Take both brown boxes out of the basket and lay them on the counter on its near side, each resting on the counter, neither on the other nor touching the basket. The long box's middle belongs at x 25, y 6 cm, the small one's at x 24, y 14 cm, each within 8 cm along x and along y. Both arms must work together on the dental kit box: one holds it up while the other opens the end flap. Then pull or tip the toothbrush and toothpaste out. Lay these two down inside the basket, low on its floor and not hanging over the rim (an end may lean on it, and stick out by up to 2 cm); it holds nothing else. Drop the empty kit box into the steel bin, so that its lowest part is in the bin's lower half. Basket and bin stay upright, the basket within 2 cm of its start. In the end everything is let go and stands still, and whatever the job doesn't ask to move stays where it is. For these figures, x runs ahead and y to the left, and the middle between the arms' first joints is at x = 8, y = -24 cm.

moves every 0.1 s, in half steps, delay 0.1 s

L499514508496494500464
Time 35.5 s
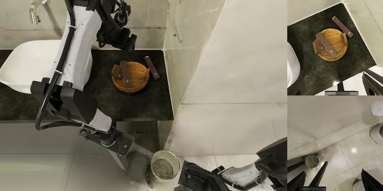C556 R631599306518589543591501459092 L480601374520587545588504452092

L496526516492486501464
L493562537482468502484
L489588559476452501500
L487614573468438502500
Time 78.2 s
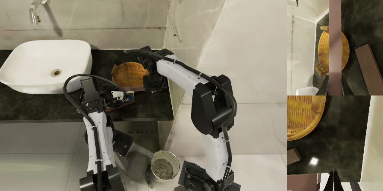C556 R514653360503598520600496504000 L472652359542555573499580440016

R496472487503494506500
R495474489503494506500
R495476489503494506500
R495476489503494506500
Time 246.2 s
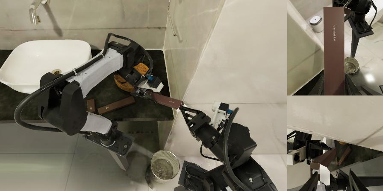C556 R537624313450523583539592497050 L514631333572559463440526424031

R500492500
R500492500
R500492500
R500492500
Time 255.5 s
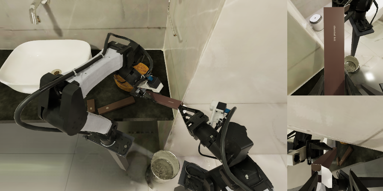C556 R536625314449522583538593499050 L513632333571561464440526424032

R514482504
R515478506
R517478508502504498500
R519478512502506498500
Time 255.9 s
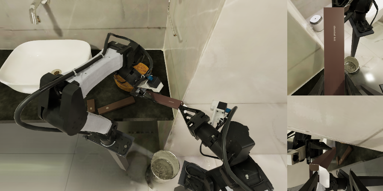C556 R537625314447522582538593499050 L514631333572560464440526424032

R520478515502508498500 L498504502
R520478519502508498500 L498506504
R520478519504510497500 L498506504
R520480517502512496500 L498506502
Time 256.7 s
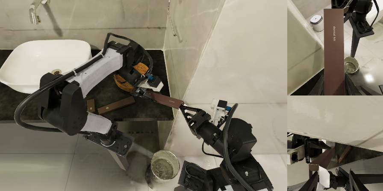C556 R538625314445524580538592499050 L514631333572560464441525423032

R519478512504514499500 L498504500
R519480512506512499500 L498506498
R517482510506512501500 L496508498
R515484510504512500500 L496510498
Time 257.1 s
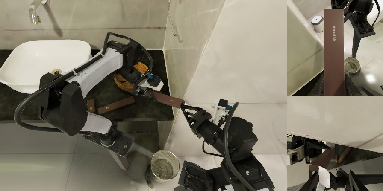C556 R538625315446525580539592498050 L514630334573559465441527423032

R515486510504510500500 L494510497
R513488508504510500500 L494510497
R513488508504510500500 L494512497
R513488508504510500500 L494512497
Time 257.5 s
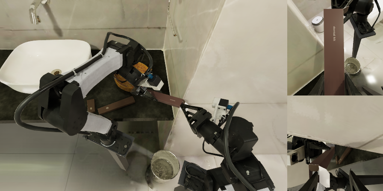C556 R538624315447524581539592498050 L514630334573558465442527423032

R513488508504510500500 L494512497
R513490508504510500500 L494512497
R513490508504510500500 L494512497
R513488508504510500500 L494512497
R513490508504510500500 L494512497
R513490508504510500500 L494512497
R513488508504510500500 L494512497
R513490508504510500500 L494512497
R509490505504510500500 L494512497
R507492505504510500500 L494512497
R506494503504508500500 L494512497
R502494502504506502500 L495510495
R500494500504506502500 L495510495
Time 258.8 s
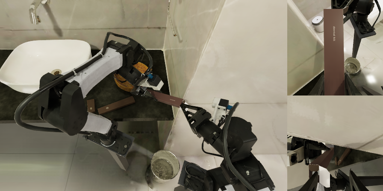C556 R538624315448525582540591498050 L514630334573559465442527423032

R498496498503504504500 L495510495
R494498497503504504500 L497510494
R493498495503502506500 L497510494
R493500495501502506500 L497510494
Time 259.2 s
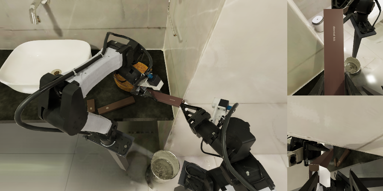C556 R538624316451525583542591497050 L514630335573559466442527423032

R489502493501500506500 L497510494
R489502493501498506500 L497510494
R489502493501496508500 L497510492501504504490
R489502493501494508500 L497510492501504504490
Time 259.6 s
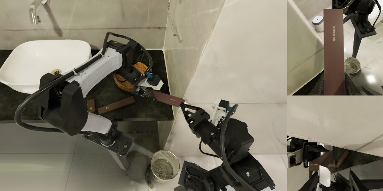C556 R538624316453525585542591496050 L514630335573559466442527423032

R489502493501494508500 L497510492501504504490
R489502493501494508500 L497510492501504504490
R487502492501494508500 L497510492501504504490
R489502493499494506500 L497510494
R491502495500494504500 L497510494
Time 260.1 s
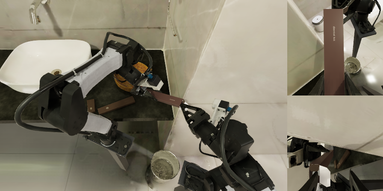C556 R538625316453524585541591497050 L514630335573559466442527423032

R491500495500494504500 L497508494
R491500495500494504500 L497508494
R489500495500494504500 L497508494
R491500495500494504500 L497508494
R491500495502494502500 L497508494
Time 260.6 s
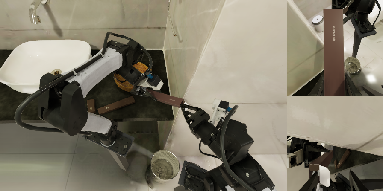C556 R538625316453524585540591496050 L514630335573559466442527423032

R491500495502494502500 L497508494
R491500495502494502500 L497508494
R493498495502494502500 L497508494
R493500495500494502500 L497508494
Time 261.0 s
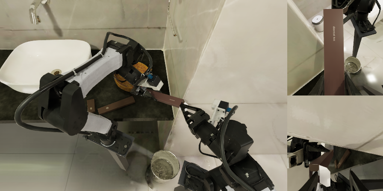C556 R538625315453524585540592497050 L514631335573559466442528424032

R492496497500494502500 L497508494
R490494497500492502500 L497508494
R490492497500492502500 L497508494
R492490499500492502500 L497508494
R494488499502494502500 L497508494
R496486500502494502500 L497508494
R498484500 L497508494
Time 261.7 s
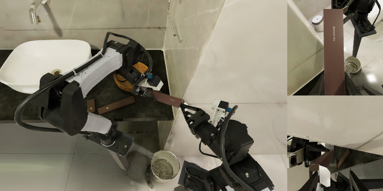C556 R538625315452524584540592497050 L514631335573559466442528424032

R500484500 L497508494
R502482500 L497508494
R506480501 L497508494
R506480501 L497508496
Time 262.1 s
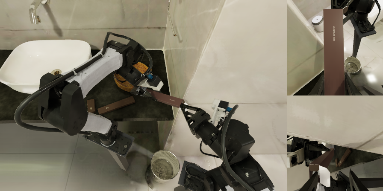C556 R538625315450524583538592497050 L514630334573559465441528424032

R506480501 L497508496
R506480503 L497508496
R506480503 L497508496
R506480503 L497508496
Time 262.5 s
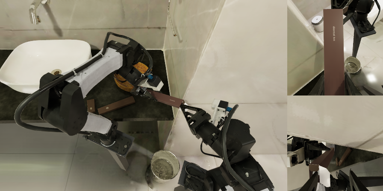C556 R538625315449524583538593497050 L514631334573559465441528424032

R506480503 L497508496
R506480503 L497508496
R506480503 L497508496
R506480503 L497508496
R506480503 L496508498
R506480503 L497508496
R506480503 L496506498
R506480503 L496508498
R506480503 L496508498
R504482500506506497500 L496508498
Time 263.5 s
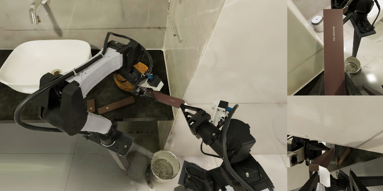C556 R538625315449524582538592496050 L514630334573559465441528424032

R500484496510510497500 L496508498
R501488494512516498500 L496506498
R501490492514516498500 L496506498
R499496492512516501500 L496508500
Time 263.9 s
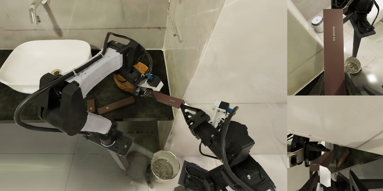C556 R538624314454523586541591497050 L514630334573558465441528424032

R495504491510514501500 L496512501499498506490
R497504492508512503500 L496512503499498506490
R497504490508508503500 L496510503499498506490
R499500488505504505500 L495508505499498506490
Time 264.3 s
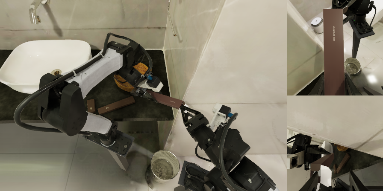C556 R538624313463520591543590498050 L514630333573558463440528425032

R499500488505502505500 L495508507499496506490
R501498488503500504500 L495508509501496506490
R502502486 L495508509501496506490
R496504483502496502500 L497504510
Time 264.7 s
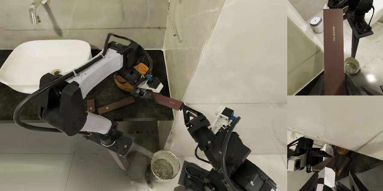C556 R540623313468517593543590498050 L514631332571560463439527426032

R488500480501492504500 L501500508
R484502482501490504500 L501498508
R484502486500488504500 L501496506
R481502488500486504500 L501496504
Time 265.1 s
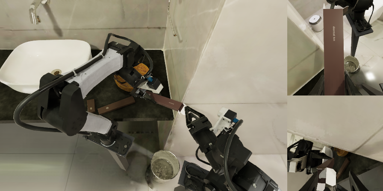C556 R541623312470516594542590498050 L513632333571561463439527426032

R479502487500486504500 L501496504
R477502487500484504500 L502496502
R479502487500486504500 L502496502
R479502487500486504500 L502496502
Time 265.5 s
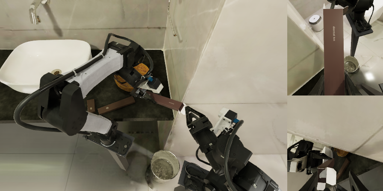C556 R541622311470516594542591498050 L513632333571561463439525425032

R481504490500488502500 L502496502
R487506494500490500500 L502496502
R490508497498494500500 L502496502
R494508499 L502496502
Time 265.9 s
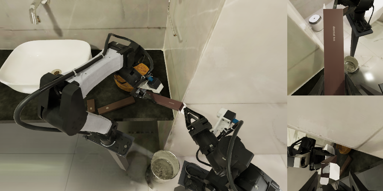C556 R539622310465515593540591500050 L513632333571561463439525425032

R500508502 L502496502
R500508502 L502496502
R502508502 L502496502
R502506502 L502496502
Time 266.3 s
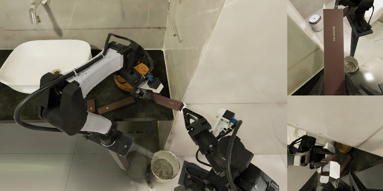C556 R538622310464516592541591500050 L513632333571560463439525425032

L502496502
hold
hold
hold
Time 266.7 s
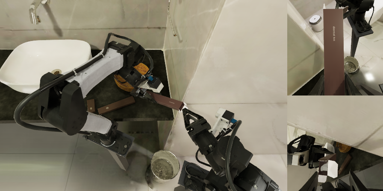C556 R538623310464516592541591500050 L514631333571560463439526425032

hold
L479506507503490504490
L460510513507480511490
L437520522512468518490
L419532522513460526490
L407546531504452529490
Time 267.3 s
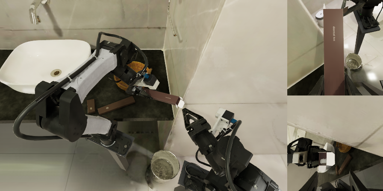C556 R538623310464516592541591500050 L506631338574564480452529417032

L405552537498450530490
L408554545493448527490
L409554549491446525490
L413554548489446523490
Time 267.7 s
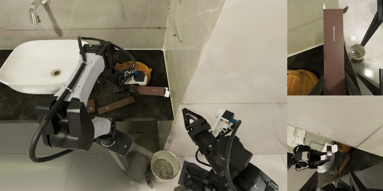C556 R538623310464516592541591500050 L492635347569572503478525406032

L417552548485444520490
L425552549484442518490
L434552548480440516490
L444550543476438513490
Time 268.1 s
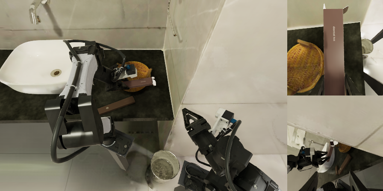C556 R538623310464516592541591500050 L480639358560577522506523403032

L451548540472434511490
L457546539473430509490
L459548539471428506490
L461548539471426506490
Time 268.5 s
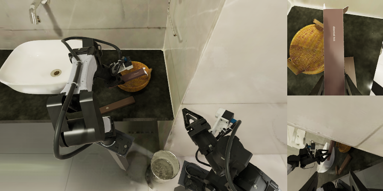C556 R538623310464516592541591500050 L474642367548580535536518409032

L463550538471426506490
L467552536471430508490
L472554535468434512490
L482558534463448522490
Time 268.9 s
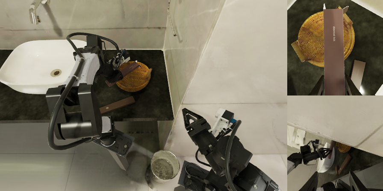C556 R538623310464516592541591500050 L471647375535586538563508423032

L489552539462460530490
L495538544465472536490
L499534538463482540490
L498518534467488540490
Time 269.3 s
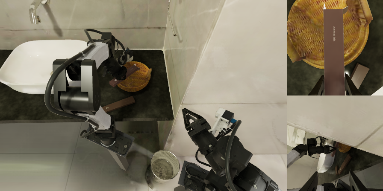C556 R538623310464516592541591500050 L474654381520596518572498430032

L496504532471492539490
L494488530475494537490
L496480530477496535490
L499478528479498536490
